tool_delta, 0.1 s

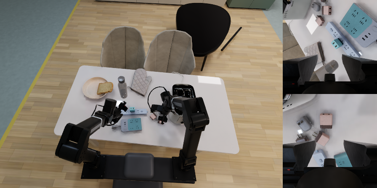R 172 983 408, -9 100 3, -31 0 -95, 56. L -94 902 401, 43 77 46, -58 63 -52, 53. Camera 1131, 2 86 51, 100 -2 0

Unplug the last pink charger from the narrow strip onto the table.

R499501496500500500501 L500500500500500500501
